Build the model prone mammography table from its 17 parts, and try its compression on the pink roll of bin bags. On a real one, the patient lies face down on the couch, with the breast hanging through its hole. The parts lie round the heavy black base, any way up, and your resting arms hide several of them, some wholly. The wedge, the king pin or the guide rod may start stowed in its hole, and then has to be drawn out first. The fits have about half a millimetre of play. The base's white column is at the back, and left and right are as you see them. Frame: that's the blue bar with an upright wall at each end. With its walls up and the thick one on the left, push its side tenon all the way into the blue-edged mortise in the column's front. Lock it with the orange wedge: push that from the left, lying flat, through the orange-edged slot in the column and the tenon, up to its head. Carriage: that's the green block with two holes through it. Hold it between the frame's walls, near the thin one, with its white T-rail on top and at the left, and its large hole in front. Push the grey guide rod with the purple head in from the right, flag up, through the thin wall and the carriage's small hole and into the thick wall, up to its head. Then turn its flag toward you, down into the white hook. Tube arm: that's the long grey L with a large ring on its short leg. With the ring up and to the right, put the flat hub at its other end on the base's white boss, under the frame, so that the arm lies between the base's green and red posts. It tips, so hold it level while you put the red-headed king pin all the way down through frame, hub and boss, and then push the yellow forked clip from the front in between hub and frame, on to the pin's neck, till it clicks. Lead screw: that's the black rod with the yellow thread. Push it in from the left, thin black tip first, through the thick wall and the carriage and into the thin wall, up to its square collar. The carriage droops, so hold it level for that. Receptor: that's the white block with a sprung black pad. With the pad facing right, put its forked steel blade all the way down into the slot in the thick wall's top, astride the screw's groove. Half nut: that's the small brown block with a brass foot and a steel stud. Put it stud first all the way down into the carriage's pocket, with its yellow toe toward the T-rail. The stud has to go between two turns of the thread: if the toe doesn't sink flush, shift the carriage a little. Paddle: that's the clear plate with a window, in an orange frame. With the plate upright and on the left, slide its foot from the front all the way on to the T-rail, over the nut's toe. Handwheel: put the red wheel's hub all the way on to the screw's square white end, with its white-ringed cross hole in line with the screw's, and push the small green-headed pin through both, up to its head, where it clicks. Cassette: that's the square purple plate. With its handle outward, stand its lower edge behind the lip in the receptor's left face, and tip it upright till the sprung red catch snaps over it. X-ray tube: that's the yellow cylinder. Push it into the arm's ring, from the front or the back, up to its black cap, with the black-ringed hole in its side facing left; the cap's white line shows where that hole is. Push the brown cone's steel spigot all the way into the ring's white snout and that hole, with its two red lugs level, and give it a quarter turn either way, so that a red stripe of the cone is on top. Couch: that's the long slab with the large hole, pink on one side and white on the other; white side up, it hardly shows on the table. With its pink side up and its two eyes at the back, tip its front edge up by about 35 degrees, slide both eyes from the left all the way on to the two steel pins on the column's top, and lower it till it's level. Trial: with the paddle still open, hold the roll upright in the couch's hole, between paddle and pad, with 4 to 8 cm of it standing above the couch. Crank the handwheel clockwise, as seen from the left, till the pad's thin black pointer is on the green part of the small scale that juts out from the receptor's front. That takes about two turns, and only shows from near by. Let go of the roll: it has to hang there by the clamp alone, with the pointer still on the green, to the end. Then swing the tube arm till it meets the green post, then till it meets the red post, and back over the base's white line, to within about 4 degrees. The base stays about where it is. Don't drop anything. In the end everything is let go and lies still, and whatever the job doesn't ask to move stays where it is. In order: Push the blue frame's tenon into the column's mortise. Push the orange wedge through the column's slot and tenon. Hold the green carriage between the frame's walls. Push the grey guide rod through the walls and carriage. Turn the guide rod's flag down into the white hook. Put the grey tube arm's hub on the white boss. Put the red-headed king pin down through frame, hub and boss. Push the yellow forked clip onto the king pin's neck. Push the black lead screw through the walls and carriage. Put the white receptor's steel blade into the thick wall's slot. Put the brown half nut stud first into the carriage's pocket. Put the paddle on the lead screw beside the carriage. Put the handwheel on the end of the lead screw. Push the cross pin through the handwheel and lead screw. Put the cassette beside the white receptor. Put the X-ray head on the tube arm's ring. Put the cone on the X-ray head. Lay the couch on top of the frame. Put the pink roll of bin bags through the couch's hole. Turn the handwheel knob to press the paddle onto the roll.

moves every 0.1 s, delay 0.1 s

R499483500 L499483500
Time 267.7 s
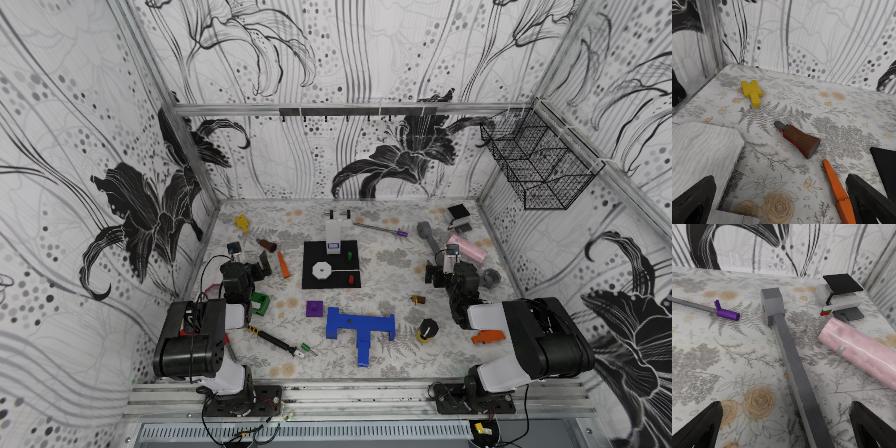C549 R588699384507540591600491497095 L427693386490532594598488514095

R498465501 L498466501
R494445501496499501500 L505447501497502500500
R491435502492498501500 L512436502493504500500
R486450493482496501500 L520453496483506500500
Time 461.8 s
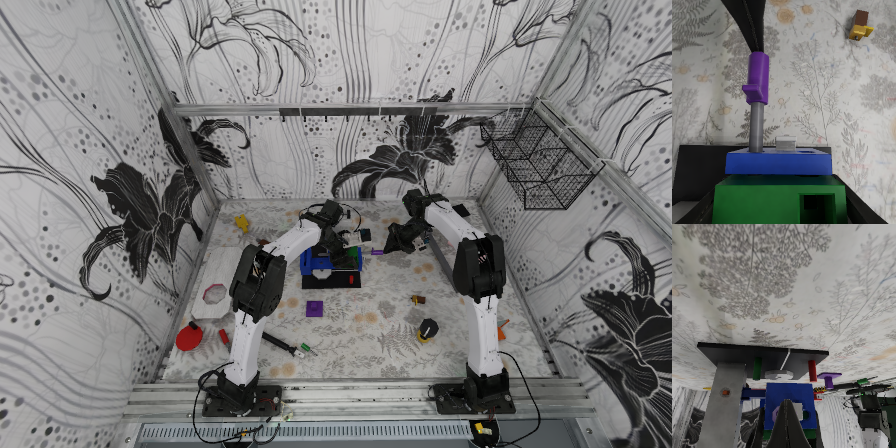C549 R540698392445583490516499401000 L514697385560580502503501400066

R480497498502498501500
R478497498503498502500
R476497498503497502500
R475497497503497503500
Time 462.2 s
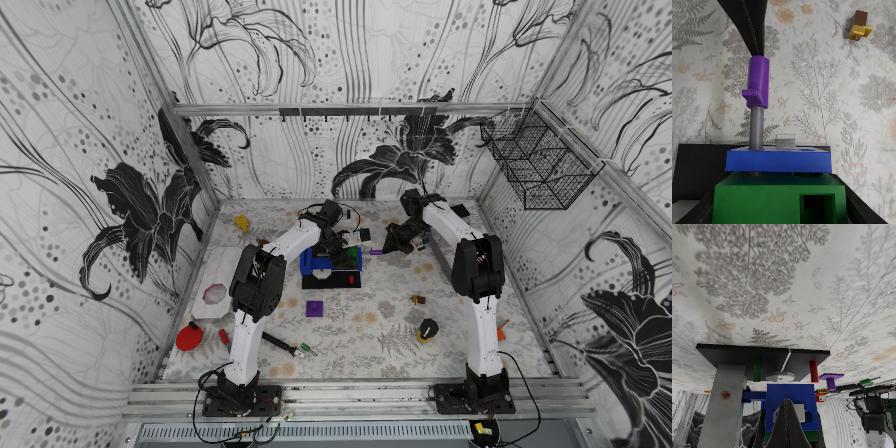C549 R539698392446584490515498401000 L514697385560580502503500400066

R475497497502497503500
R476496498502498503500
R476495497502497504500
R473494496502496506500
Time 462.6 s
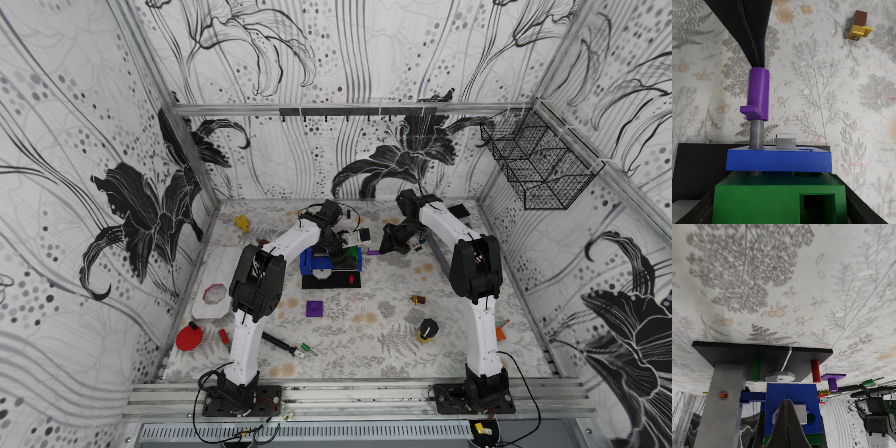C549 R537698391447584490515498401000 L514697385560580502503500400066

R474494496502495506500
R471493495503495507500
R469492495503494508500
R468492495503494508500
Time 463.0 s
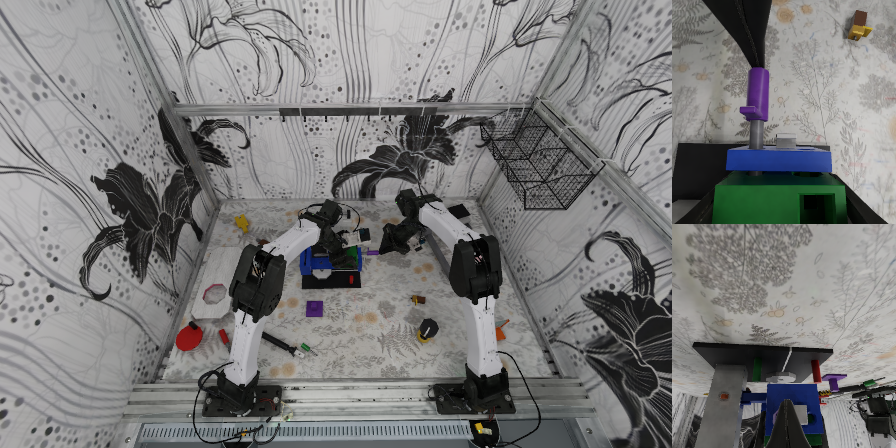C549 R537698391447584490514497401000 L514697385560580501503500400066

R466491494503493509500
R463490494503493510500
R463490494503493510500
R463490494503493510500
R463490494503493510500
R463490494503493511500
R463490494503493511500
R463490494503493511500
R463490494503493511500
R463490494503493511500
R463490494503493511500
R464490494503493511500
R463490494503492511500
R463490494503492511500
R463490494503493511500
R463490494503493511500
R500500500500500500500
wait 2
R497500501
R497499501 L500500501501502499490
R497500501 L499500502502503499490
R497499501 L499500502502503499490
R497499501 L500500501501503499490
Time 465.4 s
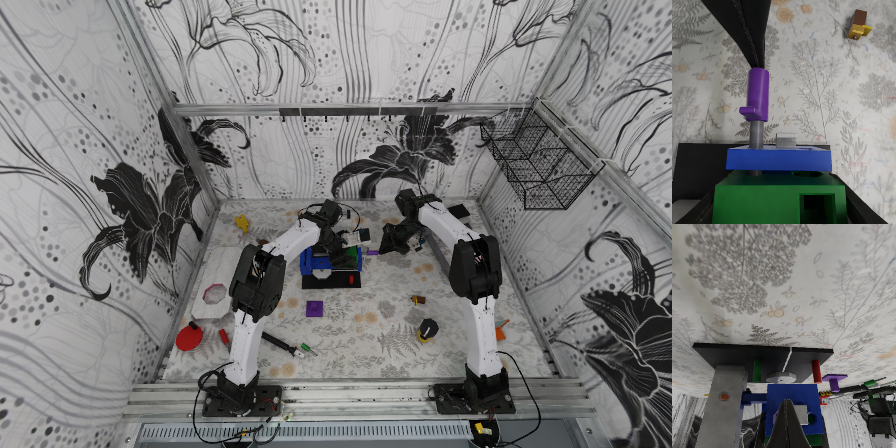C549 R536698391448585490513497401000 L514697385560580501503500400066

R497500501
R498500501
R498500500
R498500500
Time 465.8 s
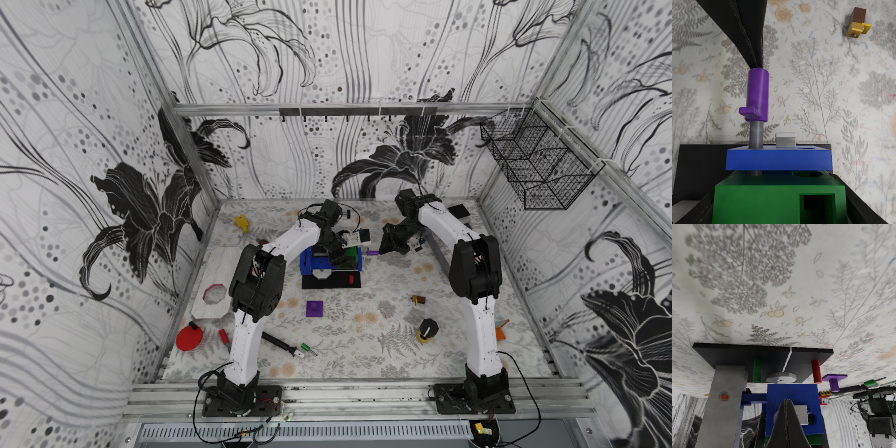C549 R536698391448585490513497401000 L514697385560580502501501400066

hold
R498499500
R498500500
hold
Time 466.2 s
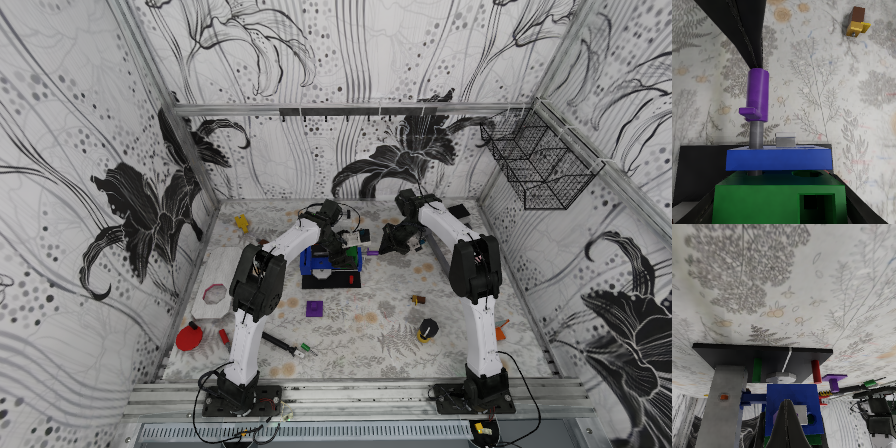C549 R537698391448585490513497401000 L514697385560580501500501400066

hold
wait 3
R495499500
R492499500
R490499500
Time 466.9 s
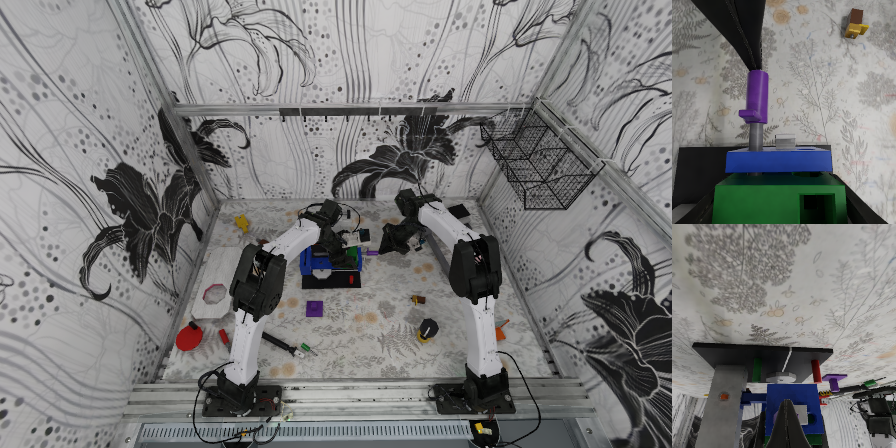C549 R536698391448585490514497401000 L514697385561580500500501400066

R489499500
R490501499
R489501499
R486501499
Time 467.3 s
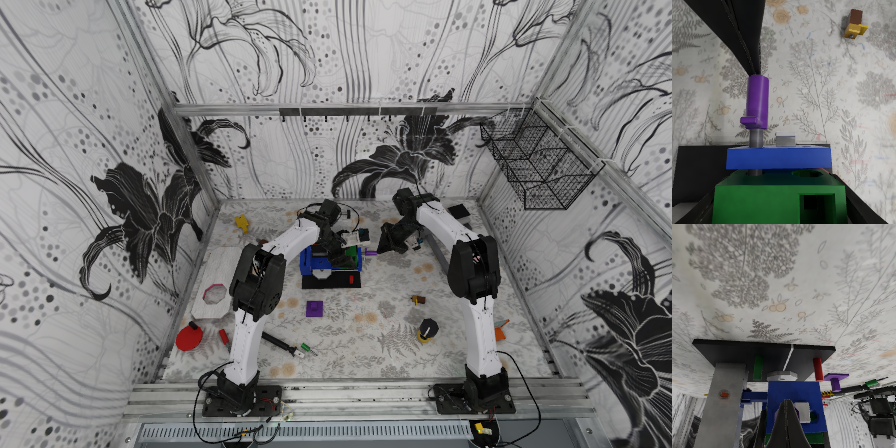C549 R535697391448585491513498401000 L513697385561579500500500400066

R484501499
R482500499501498503500
R485500498500499504500
R485499497500498504500
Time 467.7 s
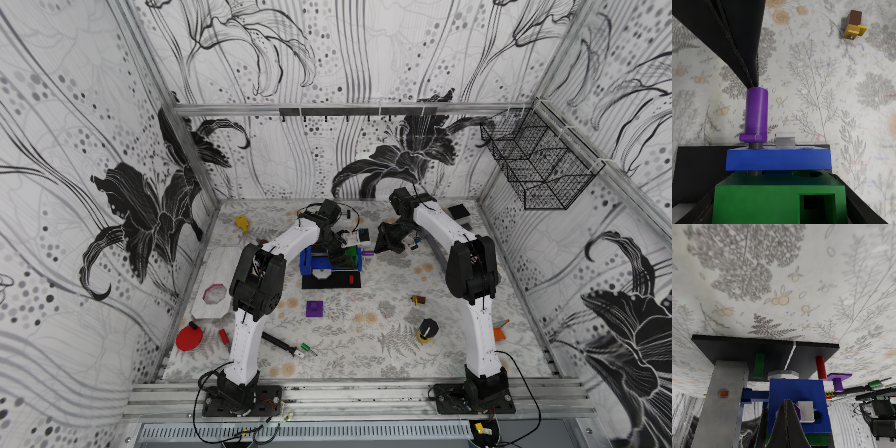C549 R533697392449586492514498401000 L514697385561579500500500400066

R486500497500498504500
R486500497500498504500
R486500497500498504500
R486500497500498504500
R486500497500498504500
R486500497500498504500
R487500497500498504500
R487500497500498504500
R487500497500498504500
R487500497500498504500
R487500497500498504500
R487500497500498504500
R487500497500498504500
R487500498500498504500 L500501501506500500490
R487500497500498504500 L500501500511500500490
R487500497500498504500 L500502501516500500490
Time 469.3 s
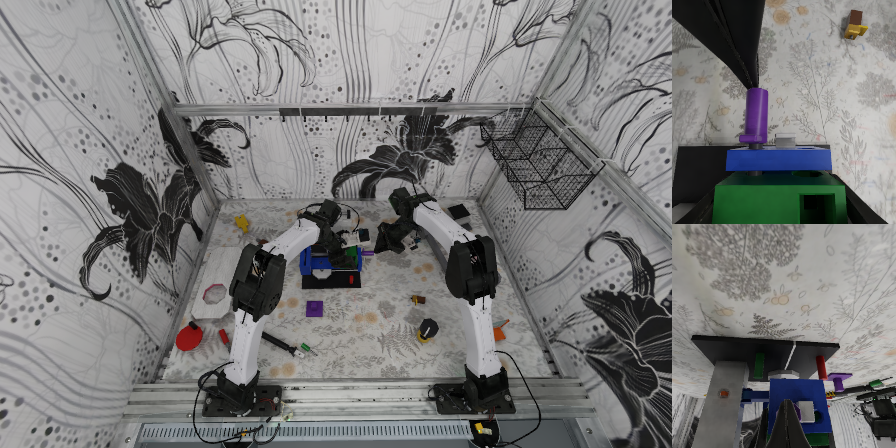C549 R533697392449586492513498401000 L514697385561579502500502400066

R487500497500498504500 L500503502518500500490
R487500498500498504500 L500503502518500500490
R488500498500498504500 L500502502518500500490
R488500498500498504500 L499502502513500500490
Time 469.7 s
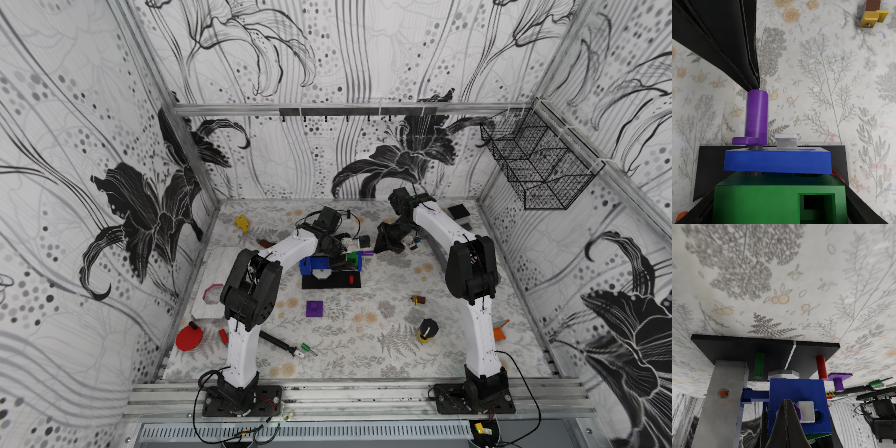C549 R532697392449586492513498401000 L514698385561578516500520402066

R488500497500498504500 L499501501507500500490
R488499497500498504500 L499500501503500500518
R488500497500498504500 L498500500502500500518
R488499497500498504500 L498500500502500500516
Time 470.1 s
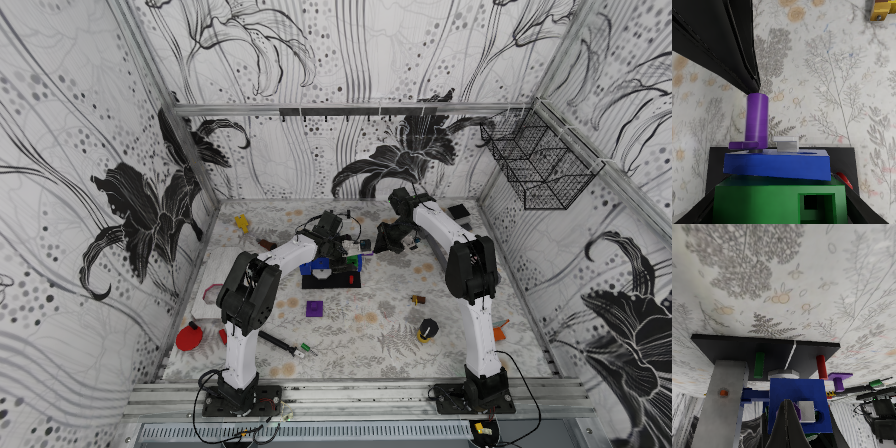C549 R532697392449585492513499401000 L515698386561576522500527404074

R491500497499499503500 L495501499
R491500498499499503500 L496499499
R491500498499499503500 L497497499
R491500498499499503500 L498496499
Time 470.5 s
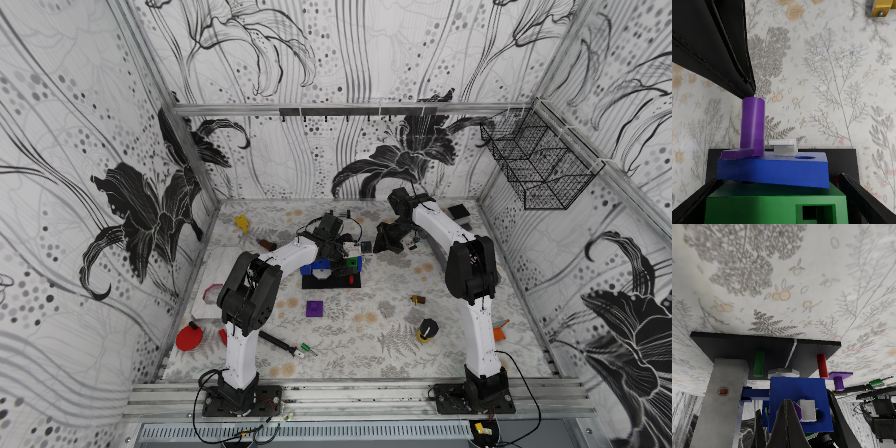C549 R532697392448585492514499401000 L515699385561576522499529404082

R491500498499499503500 L498496499
R491500498499499503500 L498496499
R491500498500498503500 L498496500
R491500498500498503500 L498496500
R491500498500498503500 L498496500
R491500498499498503500 L499496500
R491500498500498503500 L500496499
R491500498500498503500 L501497499
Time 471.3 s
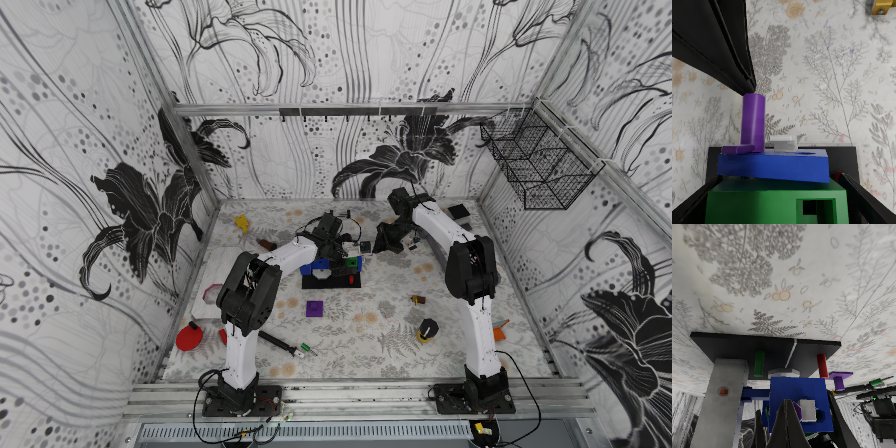C549 R532697392448585492513499401000 L514699386560577522500528404082

R491500498500498503500 L501498499
R491500498499498503500
R491500498499498503500
R491500498500498503500
R502495501500499502500 L494493498
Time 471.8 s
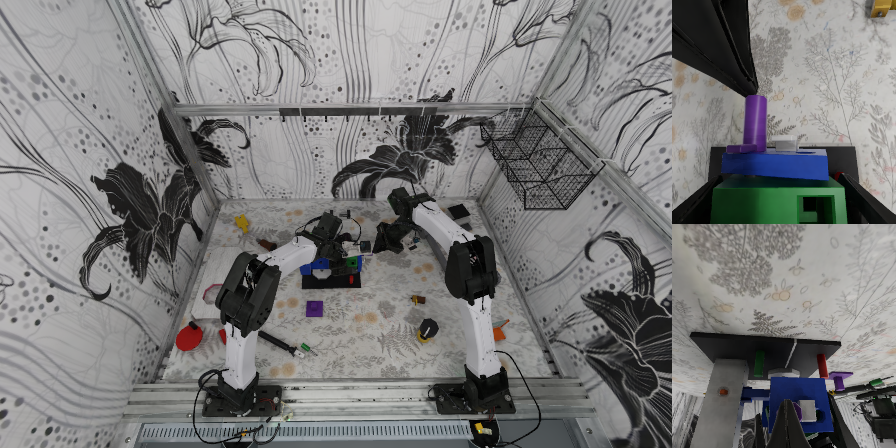C549 R532697392448585492513498401000 L514698385560576523500529404082

R513489504501500500500 L488487497
R520477503501503503500 L483481496
R527465501501506505500 L483478495
R530469499500506503500 L488486494
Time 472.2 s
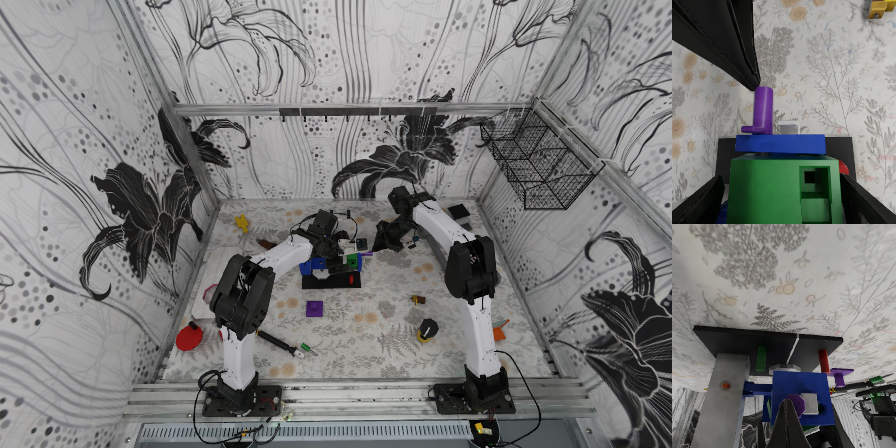C549 R531695392447584492514499401000 L511695385560576524501529404082

R528466496501510503514 L486486491497500500500
R527468494500514503508 L481484489496499500500
R519487494499513501531 L473479487494495497500
R510503500500511498524 L468475484492491495500
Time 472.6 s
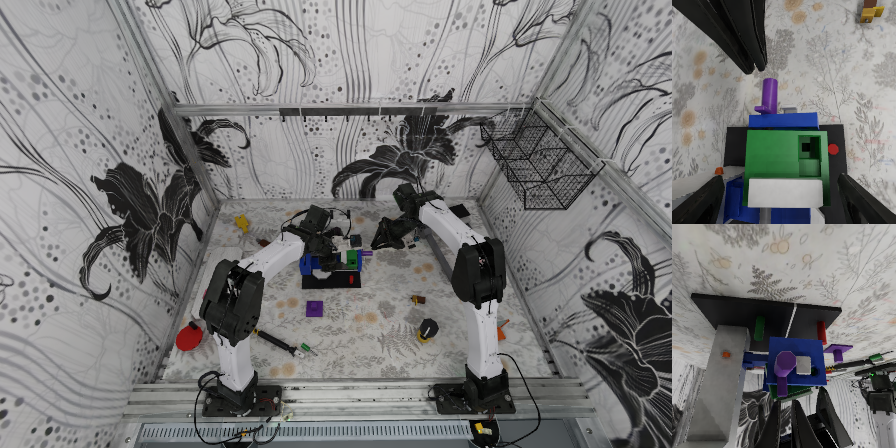C549 R529688390437578493512501401010 L506689384560576524502529404082

R512511505500509495515 L477483486492492495500
R516509506500508494500 L479487485489490494500
R522503506500507493500 L479491485487489493500
R527503506500507493500 L483496487488490494500
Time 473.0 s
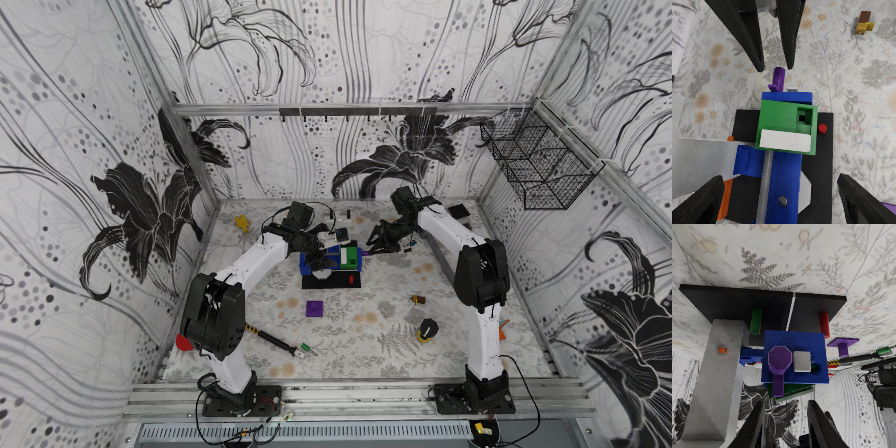C549 R525688389434575496508501400034 L496680380562574527513524404082

R528503504499507492500 L484493488489490493500
R528503504499507492500 L487493487490491493500
R525502503499506492500 L486494487489490493500
R522499503500505493500 L490495491491492495500
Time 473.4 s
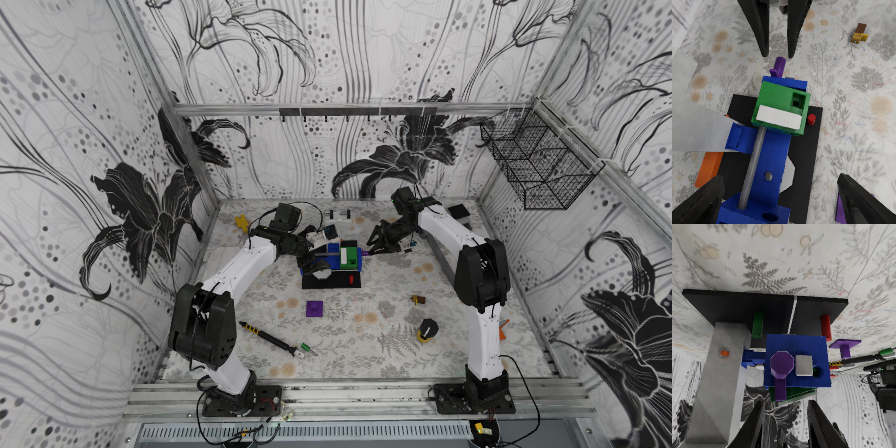C549 R526689389434575496507501400034 L491677377563573527522516404082

R514498501501503495500 L493496492492494495500
R507499499500501497500 L495499492493495496500
R502500498 L494499492493495496500
R500502499 L494498493494495496500
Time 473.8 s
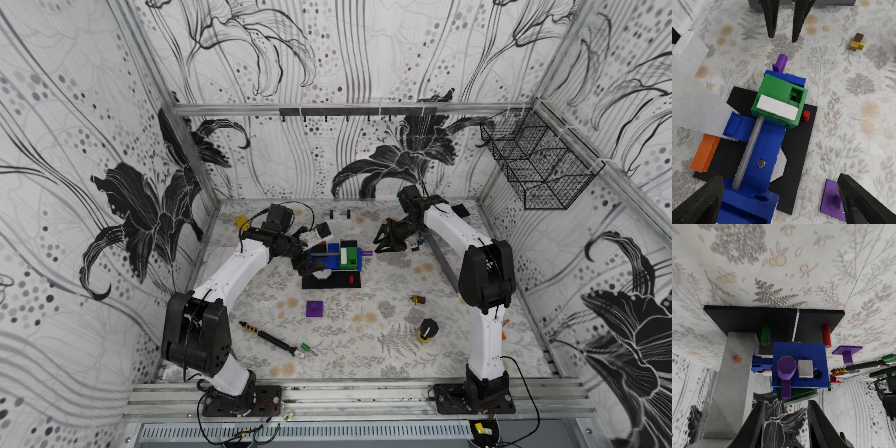C549 R532688390438579500502502400034 L487675374564572527531509405082

R499502500 L495497494494495496500
R498501501 L494499494494495496500
R498501501 L495499494494495496500
R498501501 L497500496495496497500
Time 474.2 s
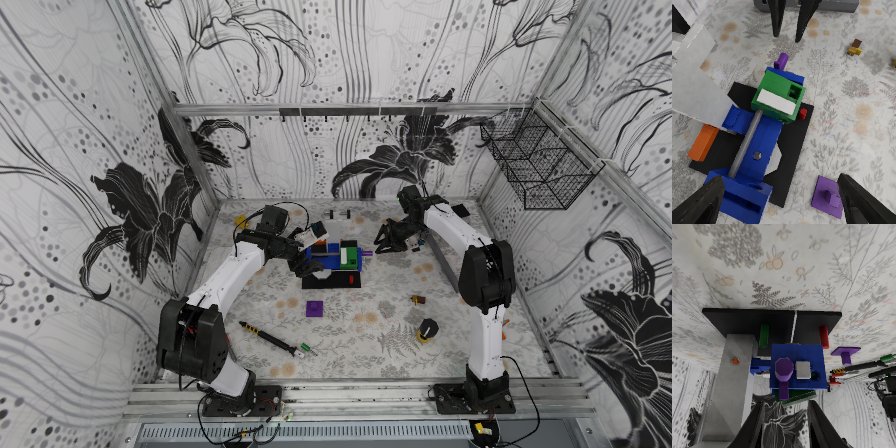C549 R532688390439579499502501400034 L484673372565571528535505407082

R499501501 L499501498496498498500
R499501501 L501502499497499498500
L501503499497499499500
R499501501 L501502500
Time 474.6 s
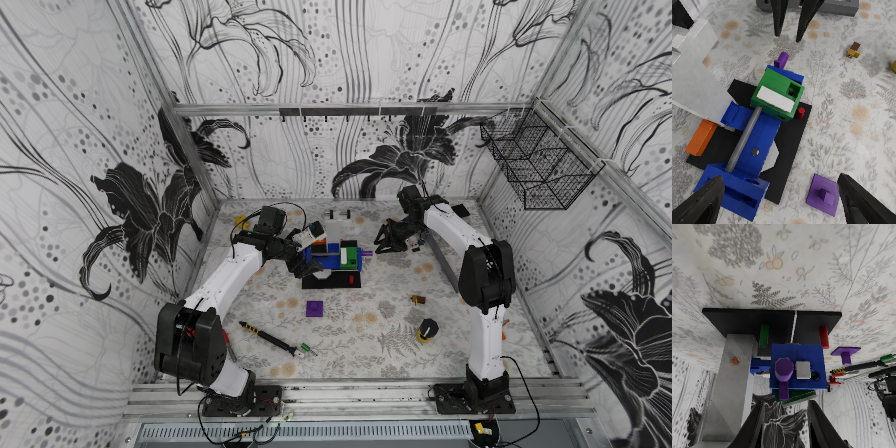C549 R532688390439579499502501400034 L484673372565571528537502407082

L501502500
L501502500
L501502501
L501502501
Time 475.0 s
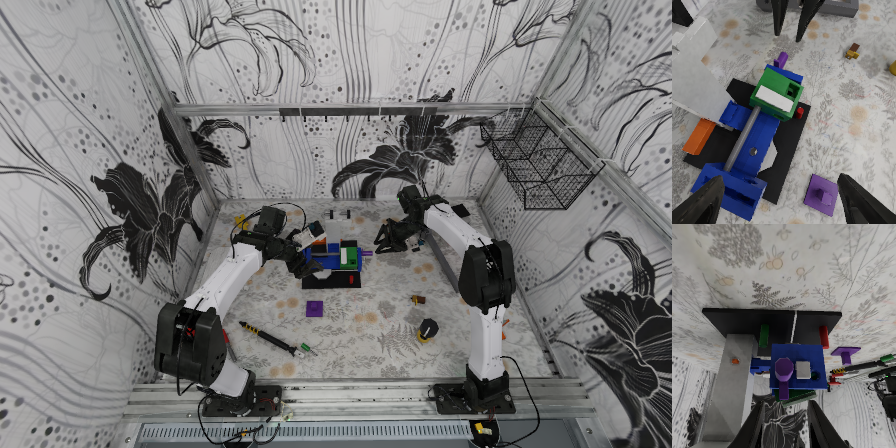C549 R532688390439579499502501400034 L484673371565571528538501407082

L500502501
L500502501
L500502501
L500502501
R496509501502500500500 L500502501
R494516502504501499500 L500502501
R494519501504501499500
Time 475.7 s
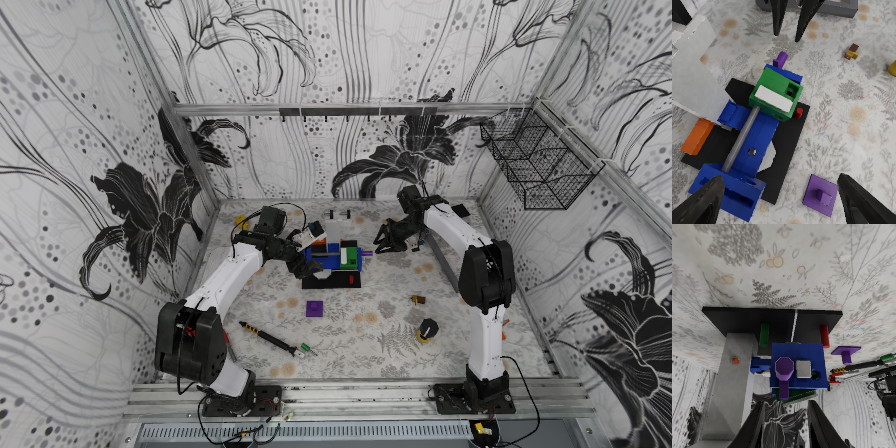C549 R532688390438579499502501400034 L484673371565571527538500408082

R493517501504501499500
R490510503504501499500
R490507503504501499500
R492507501
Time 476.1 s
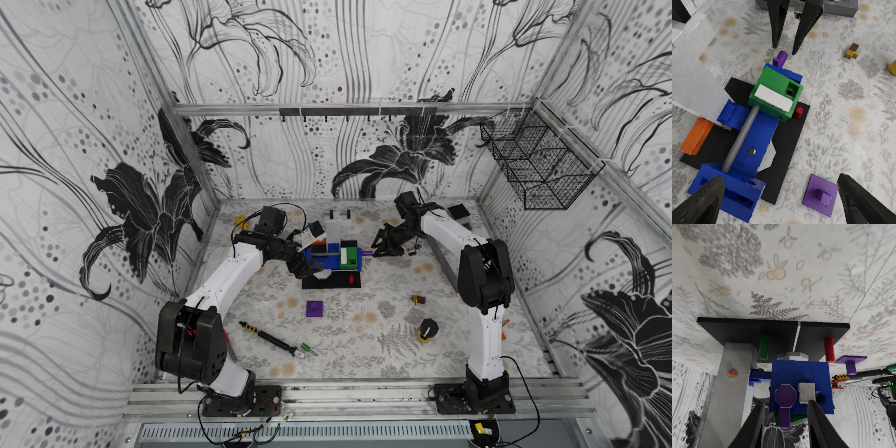C549 R530694390438578501502503400034 L484674371565571527538500408082

R494510499
R495511499
R494511499
R495511499
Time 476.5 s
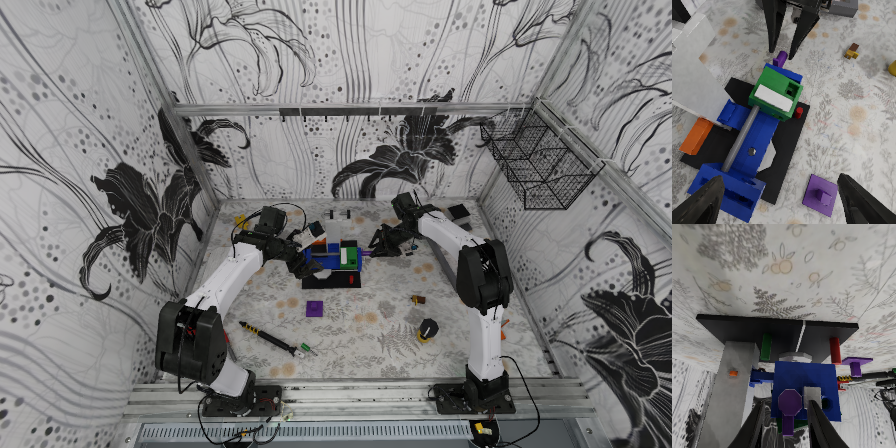C549 R528695391437578503502505400034 L484674371565571527538500408082

R496511498
R498511498
R500510497499501498466
R500510497499501497466
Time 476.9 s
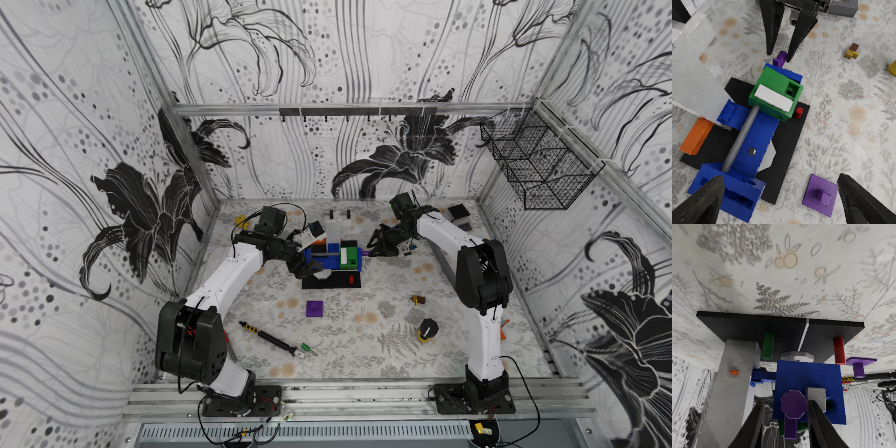C549 R527695391437578503502506400025 L484674371565571527538500408082

R500509498499500498485
R500509499500500497485
R500509499500500498485
R500508499
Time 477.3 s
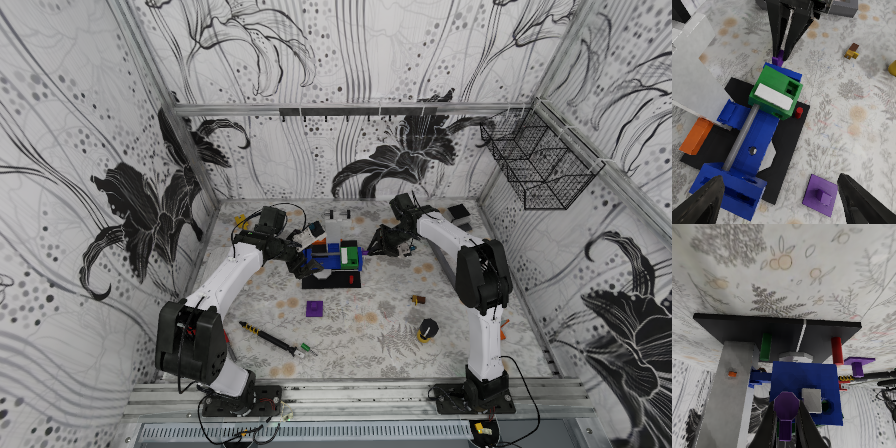C549 R527696391437578503501505400016 L484674371565571527538500408082

R500508499
R500508499
R500508499
R500508499
R500508499
R500508499
R500508499
R500508499
R500508499
R500508499
R500508499
R500508499
R499504500506500499490
R499501500513500501490
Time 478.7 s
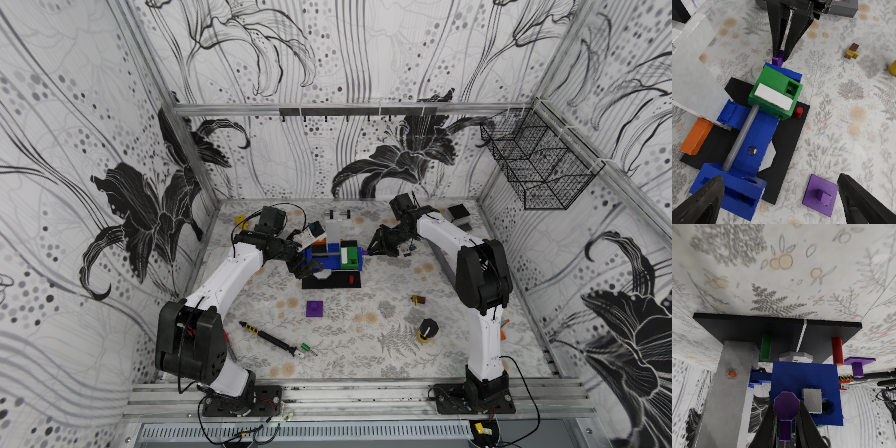C549 R527696391437577503501506400016 L484674371565571527538500408082

R499501501518500501490
R499500501519500500490
R499500502519500500490
R499500501519501500490
